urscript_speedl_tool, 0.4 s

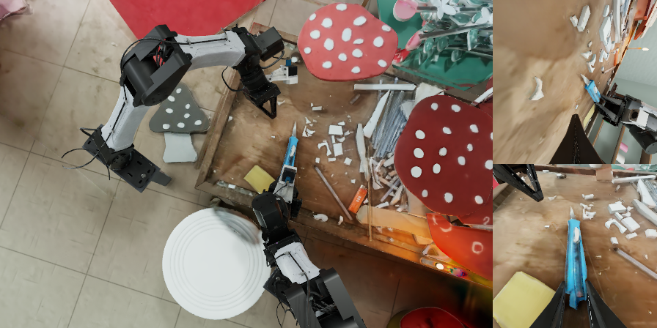R 104 995 102, 21 63 75, 97 -1 -25, 30. L 71 973 286, 44 64 -63, 39 -77 -51, 0. Camera 1010, 0 99 15, 100 0 0

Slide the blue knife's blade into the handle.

speedl(in_tool([0.014, 0.004, 0.014, 0.17, -0.03, -0.15]), a=5) # right
rq_move(203) # right
speedl(in_tool([0.000, 0.000, 0.000, 0.00, 0.00, 0.00]), a=5) # left
rq_move(255) # left
